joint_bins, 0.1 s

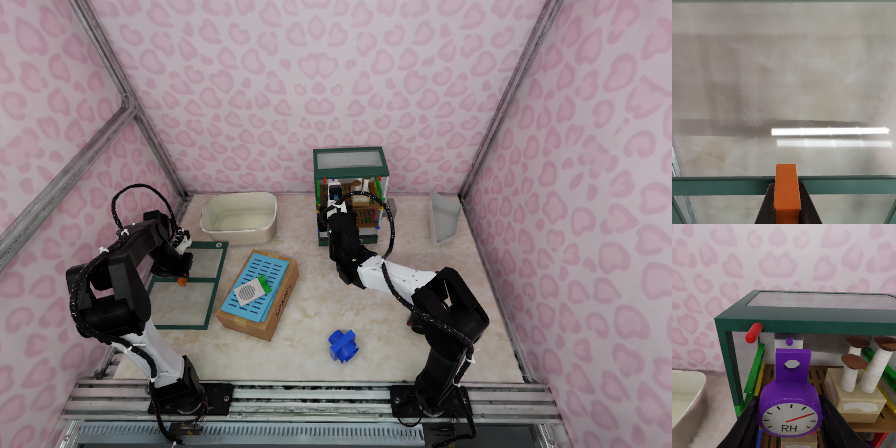R joints 40 98 63 35 34 -2, 451 -55 278, 100 10 -1, 10 -99 3, 42. L joints 19 102 73 -55 1 18, 326 414 64, 10 3 -100, 1 -100 -2, 14. Camera -145 -62 880, 64 0 -77, 1 -100 0

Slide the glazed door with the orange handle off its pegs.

128 128 128 128 128 128 0 128 128 128 128 128 128 0
